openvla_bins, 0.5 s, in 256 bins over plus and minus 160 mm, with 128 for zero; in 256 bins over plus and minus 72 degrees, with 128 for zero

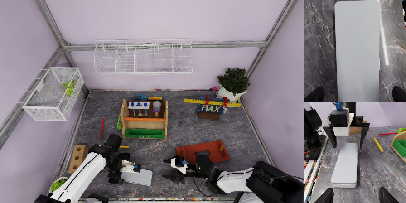R 63 318 734, -97 4 26, 13 -77 63, 60. L -129 347 767, 35 63 69, -17 77 -61, 87. Camera 872, -2 -64 -77

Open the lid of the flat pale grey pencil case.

128 128 128 128 128 128 171 127 137 138 127 128 127 251
